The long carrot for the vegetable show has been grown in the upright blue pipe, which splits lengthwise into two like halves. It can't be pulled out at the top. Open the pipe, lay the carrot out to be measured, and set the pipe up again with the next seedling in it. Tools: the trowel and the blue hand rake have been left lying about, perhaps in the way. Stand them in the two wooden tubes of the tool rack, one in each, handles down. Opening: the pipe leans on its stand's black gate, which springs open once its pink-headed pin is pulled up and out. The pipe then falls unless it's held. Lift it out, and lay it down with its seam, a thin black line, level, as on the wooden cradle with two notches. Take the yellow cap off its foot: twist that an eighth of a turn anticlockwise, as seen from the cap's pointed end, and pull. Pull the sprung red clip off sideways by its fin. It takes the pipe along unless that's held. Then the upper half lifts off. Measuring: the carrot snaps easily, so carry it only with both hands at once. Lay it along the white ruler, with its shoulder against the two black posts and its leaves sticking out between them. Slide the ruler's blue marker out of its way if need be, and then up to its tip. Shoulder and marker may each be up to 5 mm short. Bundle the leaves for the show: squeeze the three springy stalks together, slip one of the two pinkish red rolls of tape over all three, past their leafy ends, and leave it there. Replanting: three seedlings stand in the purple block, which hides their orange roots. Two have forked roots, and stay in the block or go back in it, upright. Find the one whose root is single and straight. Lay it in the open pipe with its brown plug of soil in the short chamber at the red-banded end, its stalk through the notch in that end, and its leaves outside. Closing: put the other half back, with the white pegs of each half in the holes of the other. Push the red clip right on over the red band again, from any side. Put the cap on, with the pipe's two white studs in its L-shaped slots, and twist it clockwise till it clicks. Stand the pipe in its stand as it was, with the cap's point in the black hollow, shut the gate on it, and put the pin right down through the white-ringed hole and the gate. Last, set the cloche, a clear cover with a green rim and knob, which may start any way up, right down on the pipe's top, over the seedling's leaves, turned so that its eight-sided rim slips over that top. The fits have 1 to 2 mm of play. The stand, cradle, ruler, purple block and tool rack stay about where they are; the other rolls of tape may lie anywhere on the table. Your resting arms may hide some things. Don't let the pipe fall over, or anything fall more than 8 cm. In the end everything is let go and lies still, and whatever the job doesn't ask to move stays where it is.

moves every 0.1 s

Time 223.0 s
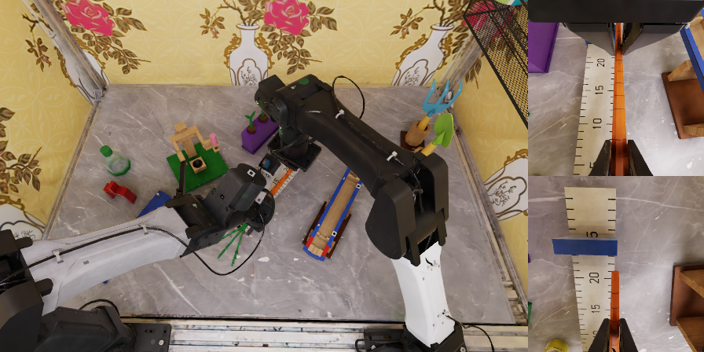C560 R511654348503600507578502437008 L496652327544572553579497439014

R477518508498503502500 L487506508502504499500
R479517509499503503500 L491506506502504498500
R481517508499502503500 L495505504502504498500
R486518505498502502500 L496507502502502499500
R490518503498502502500 L499509500
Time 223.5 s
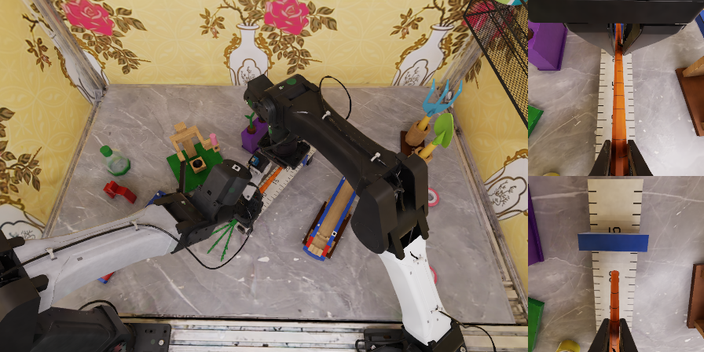C560 R507656350502600508577504437008 L491654330543572554579499438014

R493519501497502501500 L499511499501502500500
R494520500497502501500 L498512499500501501500
R495522499497501500500 L496514499
R495523499496501500500 L495516499499500502500
R496520500497501500500 L496515500
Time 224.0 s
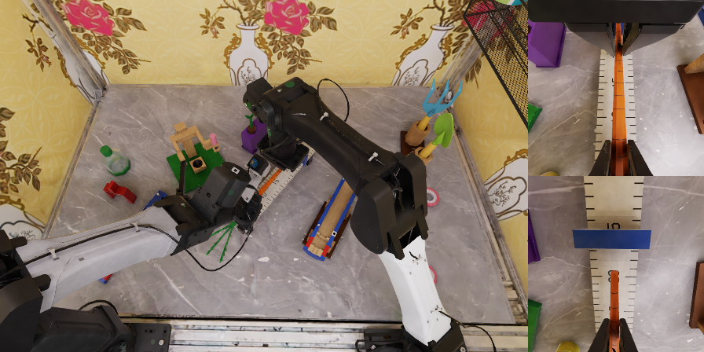C560 R506657350501600507577503436008 L490655329543572554579499438014

R497518501 L497513501
R497518501 L497513501
R497517501 L498512501
R497516501 L498511501
R497516501 L498511501
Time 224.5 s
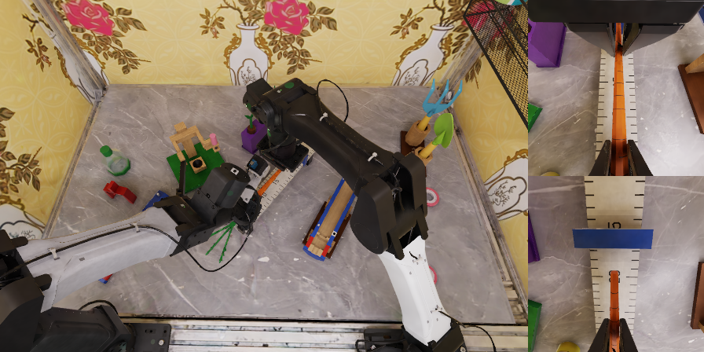C560 R506658350501600507577504436008 L490656329543572554579499438014

R498516501 L498511500
R498516501 L498511500
R498515501 L499511500
R498515500 L499510500
R498515500 L499510500
R498515501 L499510500
R498515501 L499510500
R498515501 L499510500
R498514500 L499510500
R498513500 L499508500
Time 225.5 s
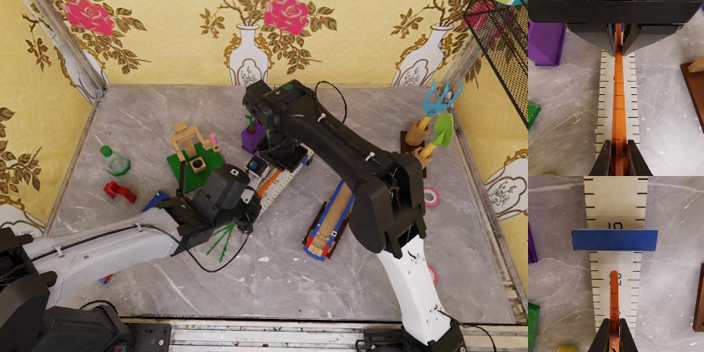C560 R506660350502600507577503436008 L490657329543572554579499438014

R498510500 L499505499
R498508500 L499503499
R498507499 L499503499
R498507499 L499503499
R498507499 L499503499
R498507500 L499503499
R498507500 L499503499
R498507500 L499503499
R499506500
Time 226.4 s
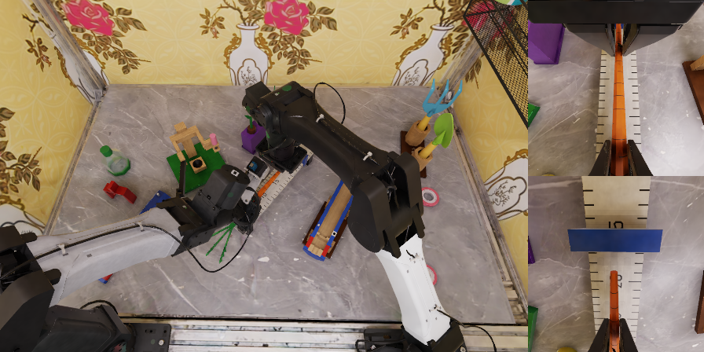C560 R505661350501600506577503436008 L490658330543573554579499438014

R499505500
R499505500
R499504500
R499503500
R499503500
R499503500
R499503500
R499503500
R499503500
R499503500
R499503500
R499502500
hold
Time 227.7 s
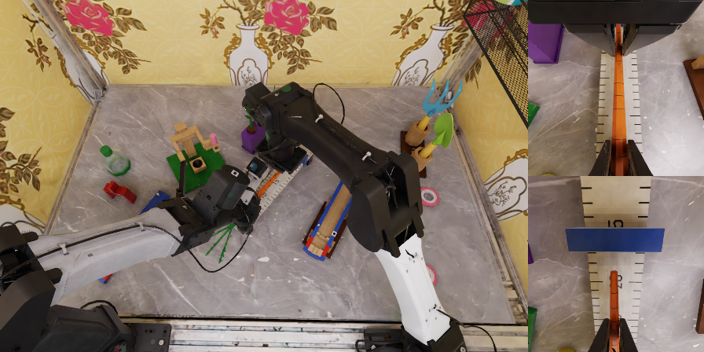C560 R505661350501600505577502436008 L489659329542573554579500438014

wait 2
R500505500499500500500 L501501500
R500508500498500500500 L501503500499500500500
R500510500 L502504501498500500500
R500511499 L502506501
R499511499 L502506501
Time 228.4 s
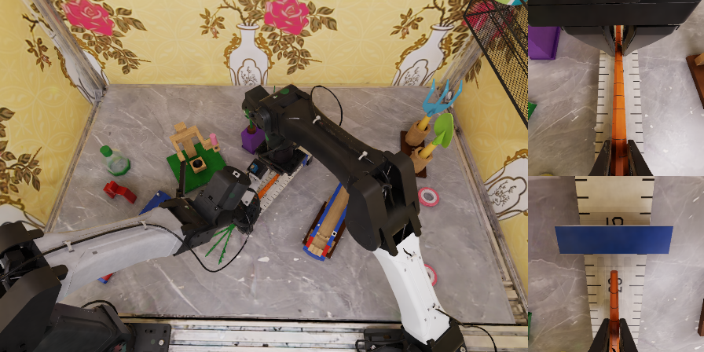C560 R505664349502600503577501436008 L489661329541574552579500438014

R499511500 L502506502
R499510500 L502506502
R500507500 L502503502
R500505500 L502501502
R500502501 L502498503
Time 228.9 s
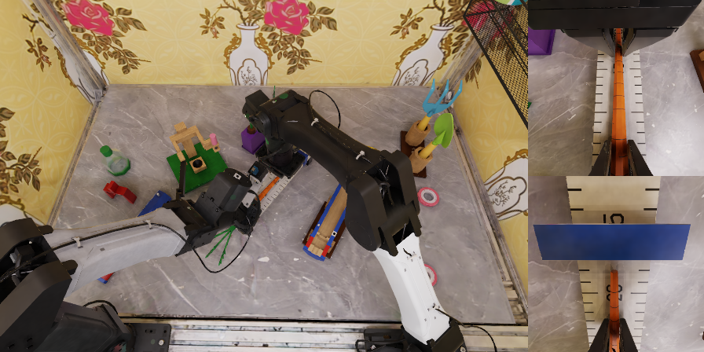C560 R505667349502600503577501436008 L489663329541575552578500438014

L502498503
L502498503
L502498503
L502498503
L502498503
L502498503
L502498502
L502498503
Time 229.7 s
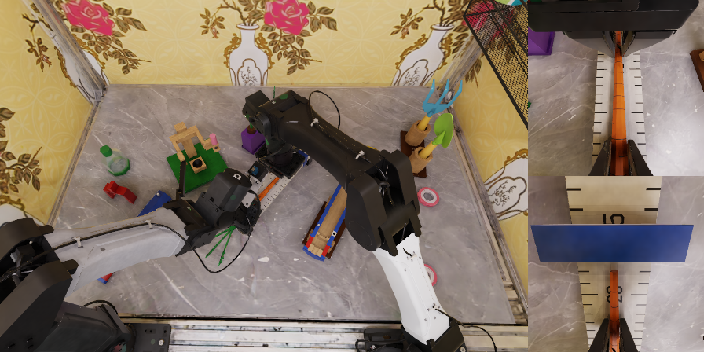C560 R505667349502600503577501436008 L489663329541575552578500438014

L502498502
L502498502
L502498502
L502498502
L502498502
L502498502
L502498502
L502498502
L501498502
L501498501
L501498501
L501498501
L501498501
L501498501
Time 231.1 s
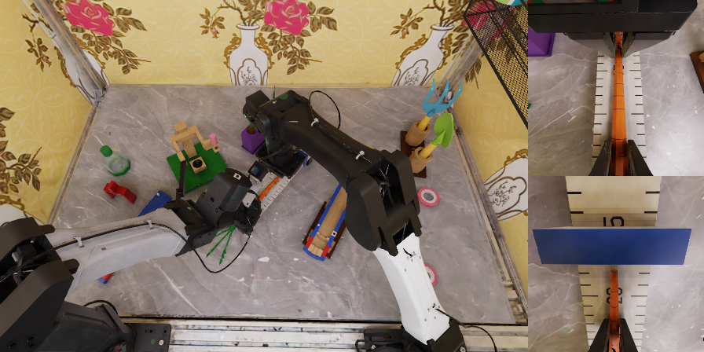C560 R505667350502600503576501436008 L489663329541574552578500438014

R500499498499500501540 L501498501500500500530
R500500498499500501540 L501498501500500500530
R499498499499500501540 L500499500500500500518
R499498499499500501519 L498501498
R500487503504500501511 L494496491498501501500
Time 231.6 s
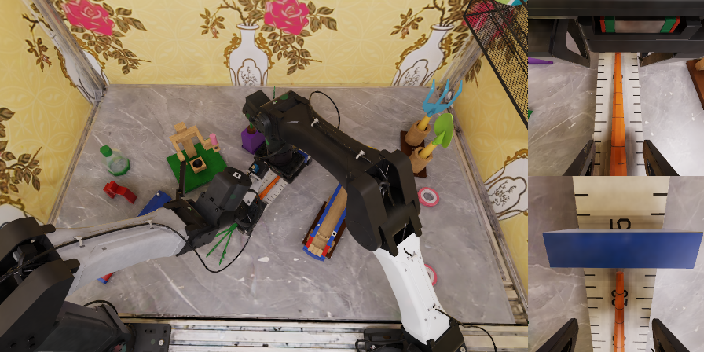C560 R505668350501600505576502436065 L491662331544572554578499438043

R500475509509500502500 L489492484497501502500
R507462511514499503500 L483486476493502504500
R512446512518498505500 L480480470490502506500
R510446510517497505500 L483486473489502506500
R517450510518495504500 L485492477488502507500
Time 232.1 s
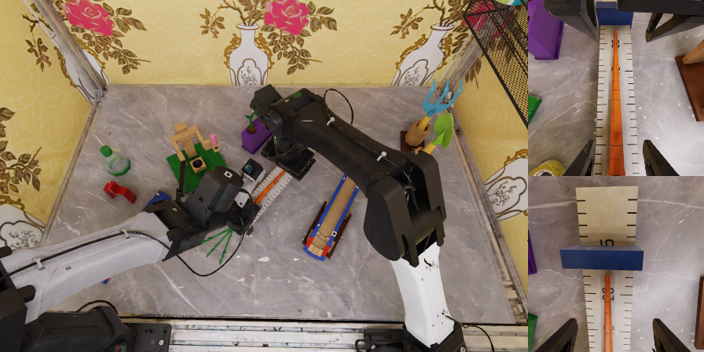C560 R509661351502599514577507436065 L488656326544573552578498437043

R526463506517493501500 L486497480488501508500
R536471501516492497500 L485497480488501509500
R525472506514493499500 L487495483490501507500
R523468509517492500500 L487493483490501507500
R525468507517491500500 L487492482490500507500
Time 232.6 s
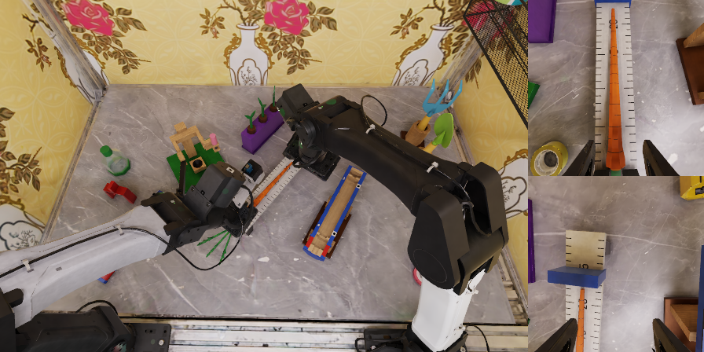C560 R524655349505596528581512443065 L485655323538582543577497437043

R533469501517490498500 L487490481489500508500
R522469505515492499500 L488492483491500506500
R523470507517491500500 L486491480489501508500
R526474506517490500500 L483490477486501510500
R533477500517488499500 L483486476484501512500
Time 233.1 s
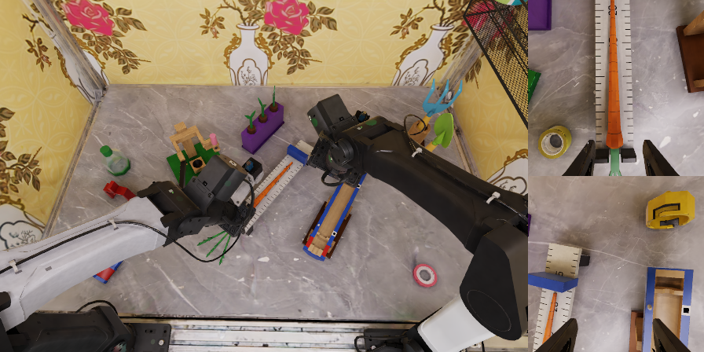C560 R536651346506592539586515452065 L483653320534587537577497437043

R535475502519486500500 L481489475482501513500
R533475504522483501500 L477497470479500516500
R524477505520483502500 L475505469479500517500
R517479508519484502500 L474507467477500518500
R514479511519484501500 L474505467476500518500
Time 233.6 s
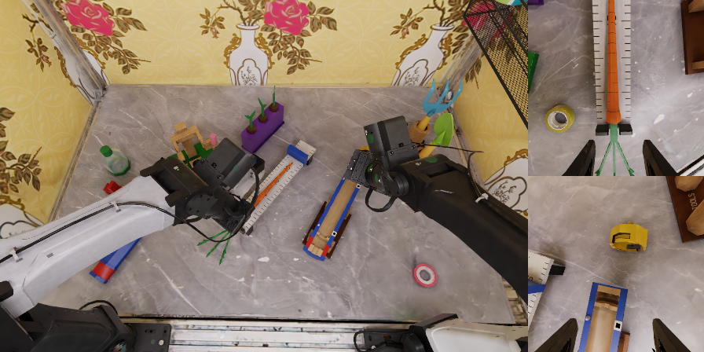C560 R555650341504584554592518465065 L481649317522595522578497437043

R515482509519485500500 L474507467475500519500
R517482508519485500500 L472509465474500519500
R519481510521485499500 L471512468476500520500
R518481510521485499500 L472512472478501521500
R517481510521484498500 L476506477483501516500
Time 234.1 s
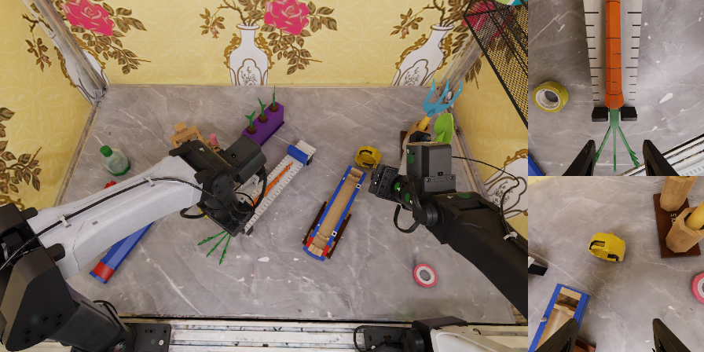C560 R568653338501577564596518477065 L478655313505600502579497438043

R517480511522484498500 L480499480488501512500
R518482510522484497500 L481494481491501508500
R518485509521485496500 L484492483493501507500
R518486509520485494500 L485493484493501507500
R518486509521485494500 L485493485494501507500
